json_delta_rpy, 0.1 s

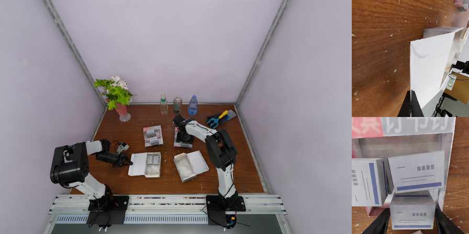R 355 -108 53, 16 -3 -99, -15 -99 1, 64. L 206 231 48, -1 -77 -64, 1 -64 77, 1. Camera -120 -47 889, 64 0 -77, 0 -100 0

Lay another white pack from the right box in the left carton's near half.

{"right": {"grip": 0.68}, "left": {"grip": 0.00}}
